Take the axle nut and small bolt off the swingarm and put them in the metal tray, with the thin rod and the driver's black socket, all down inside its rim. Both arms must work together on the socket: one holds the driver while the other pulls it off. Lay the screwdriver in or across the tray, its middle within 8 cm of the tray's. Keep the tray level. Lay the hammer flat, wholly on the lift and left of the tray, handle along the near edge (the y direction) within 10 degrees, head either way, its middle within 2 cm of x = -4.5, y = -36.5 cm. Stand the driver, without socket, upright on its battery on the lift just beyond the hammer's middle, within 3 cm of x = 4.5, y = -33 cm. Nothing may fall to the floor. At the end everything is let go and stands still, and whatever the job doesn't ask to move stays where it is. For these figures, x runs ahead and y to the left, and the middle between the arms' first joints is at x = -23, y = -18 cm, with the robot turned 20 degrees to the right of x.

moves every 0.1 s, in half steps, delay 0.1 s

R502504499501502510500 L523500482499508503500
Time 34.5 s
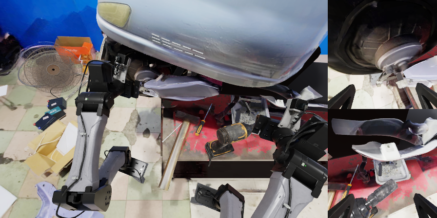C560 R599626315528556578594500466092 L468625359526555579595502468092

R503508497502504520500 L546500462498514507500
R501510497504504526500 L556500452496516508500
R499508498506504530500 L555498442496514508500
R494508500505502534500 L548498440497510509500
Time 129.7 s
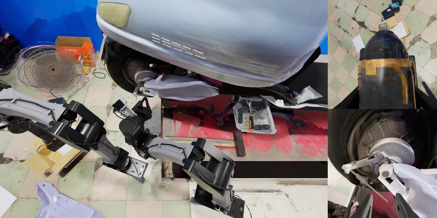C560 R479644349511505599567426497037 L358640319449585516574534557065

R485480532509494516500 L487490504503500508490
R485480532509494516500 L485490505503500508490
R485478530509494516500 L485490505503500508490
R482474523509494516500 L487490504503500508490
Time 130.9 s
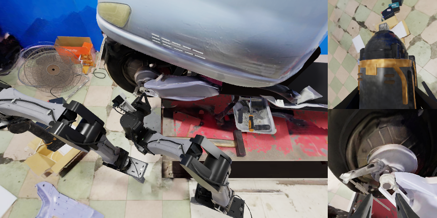C560 R478642354508503600570429496037 L358640319449585516574534557065

R498494501 L487490504503500508490
L487490504503500508490
L485490505503500508490
R502506499 L487490504503500508490
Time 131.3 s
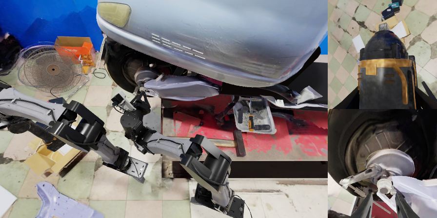C560 R477640354507501600573431495037 L358640319449585516574534557065

R502506499 L487490504503500508490
R502506499 L487490504503500508490
R502506499 L485488505503500508490
R502506499 L485490505503500508490
R502506499 L487490504503500508490
R502506499 L487490504503500508490
R502508506497502499500 L487490504503500508490
R503512509 L487490504501500508490
R501510510 L487490504503500508490
R500506513499504498500 L486490502503500508490
R499498515 L486490502503500508490
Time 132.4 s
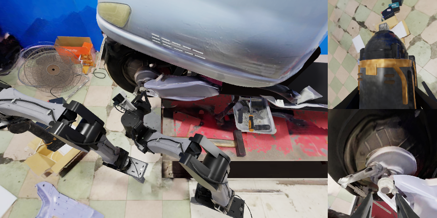C560 R478642356509502600572431495037 L358640319449585516574534557065

R497490518501504504500 L487490504503500508490
R500484519503504503500 L487490504503502508490
R498482513 L487490504503500508490
R497488505 L485490505501500508490
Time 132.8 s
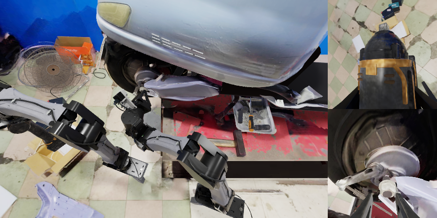C560 R478643358510502599572431494037 L358640319449585516574534557065

R496488501 L485490505501502508490
R496486501 L486490502503500508490
R496486501 L486490502503500508490
R496486501 L485490505503502508490
R496488501 L485490505503502508490
R497494499 L487490504503500508490
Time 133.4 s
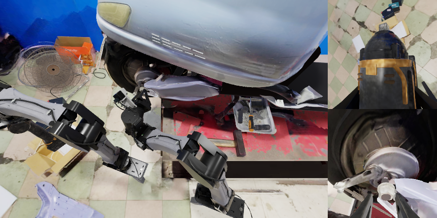C560 R478642359511501599573432493037 L358640319449585516574534557065

L485490505503500508490
L487490504503500508490
L487490504503500508490
L487490504503502508490
L487490504503500508490
R500500500498500501464 L487490504501500508490
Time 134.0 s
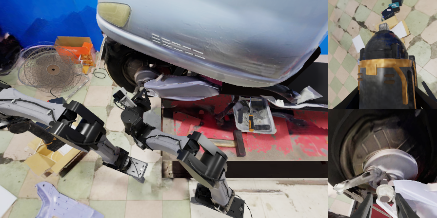C560 R478641359511501599573432493037 L358640319449585516574534557065

R500500500498500501464 L485490505503500508490
R498502501498500501479 L487490504503500508490
R497502499498498501479 L487490504503500508490
R498502501498500501479 L487490504503500508490
R498502501493500452490 L485488505503500508490
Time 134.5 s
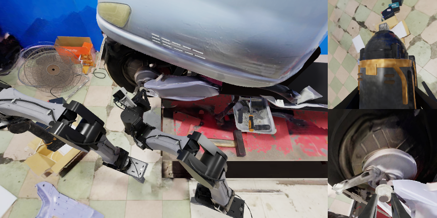C560 R478641359512501599573432492022 L358640319449585516574534557065

R498502501488498405490 L487490504503500508490
R498502501485498364490 L487490504503500508490
R498502501481498340490 L487490504503500508490
R497502499480498330490 L487490504501500508490
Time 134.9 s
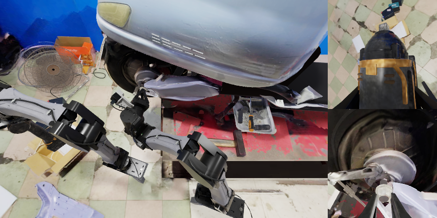C560 R478641359512501599542409496022 L358640319449585516574534557065

R497502499480498325490 L485490505503500508490
R498502494485498372490 L485490505503500508490
R497502491490498419490 L486490502503500508490
R498502480494498458490 L485490505503500508490
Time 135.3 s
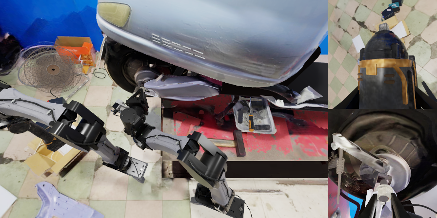C560 R478641359512501599473404505022 L358640319449585516574534557065

R498502473498498475490 L485488505503500508490
R499502466499498484490 L487490504503500508490
R498502463499498490490 L485488505503500508490
R499502458500498494490 L485490505503500508490
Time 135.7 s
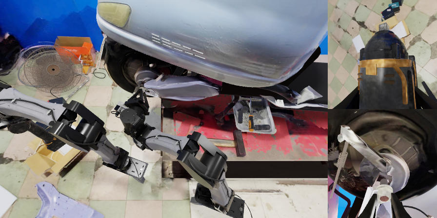C560 R478641358513501599461408506022 L358640319449585516574534557065

R500502460498498494490 L487490504503500508490
R498502461 L487490504501500508490
R498502463 L487490504503500508490
R503496465 L487490504503500508490
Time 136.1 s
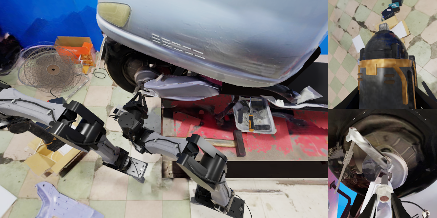C560 R477642354512502599460409506022 L358640319449585516574534557065

R510490473 L486490502503500508490
R515484480 L487490504501500508490
R516480484 L487490504503500508490
R514478485 L487490504503500508490
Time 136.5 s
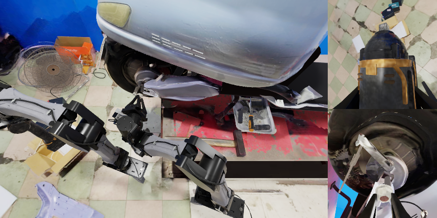C560 R475644352510503599458410507022 L358640319449585516574534557065

R514478485 L486490502503500508490
R514478485 L485490505503500508490
R515478487 L485490505503500508490
R512480492 L487490504503500508490
R508488497 L487490504503500508490
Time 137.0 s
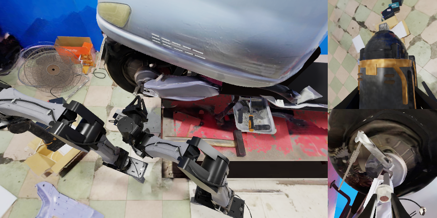C560 R476642350510502599458410506022 L358640319449585516574534557065

R504496499 L485490505503500508490
L487490504501500508490
L487490504503500508490
L486490502503500508490
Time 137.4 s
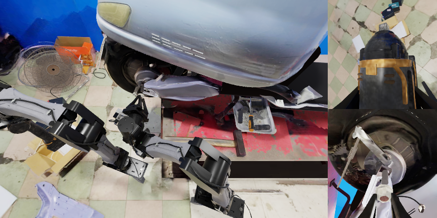C560 R477641350511502599457410507022 L358640319449585516574534557065

L486490502503500508490
L487490504503500508490
L487490504503500508490
L485490505503500508490
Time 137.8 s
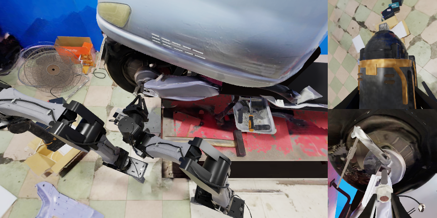C560 R477641350511502599458409506022 L358640319449585516574534557065

L485490505503500508490
L487490504503500508490
R525510487498504507490 L487490504503500508490
R553516476496510512490 L485490505503500508490
R566514470496512518490 L485490505503500508490
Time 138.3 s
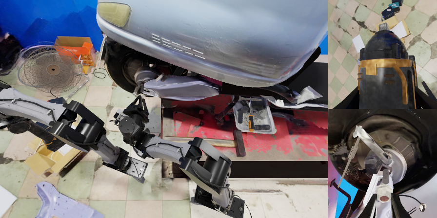C560 R479643349512502599458409507022 L358640319449585516574534557065

R573506467495516525490 L485488505503500508490
R579510466496518527490 L487490504503500508490
R585522464493520523490 L487490504503500508490
R567526474493516517490 L485490505501500508490
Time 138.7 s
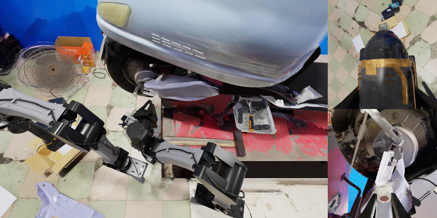C560 R491643343518505598469405510022 L358640319449585516574534557065

R568528476490516516490 L485490505503500508490
R575530473491518518490 L484488503503500508490
R591534468489520518490 L486490502503500508490
R576530475490518514490 L487488504503500508490
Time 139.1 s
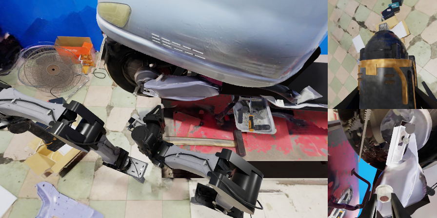C560 R500645338523510597480403514022 L358640319449585516574534557065

R579534478489518512490 L487490504503500508490
R588538479489520512490 L485490505503502508490
R604544478487522513490 L487490504503500508490
R587534482490520509490 L487490504501502508490
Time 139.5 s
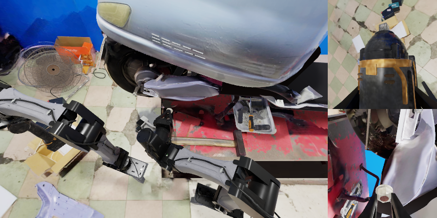C560 R511647334527515595491402519022 L358640319449585516574534557065

R587534484489518512490 L487490504503502508490
R589538483487518513490 L487490504503500508490
R601542481484518514490 L487490504503500508490
R580536486485514511490 L487490504501500508490
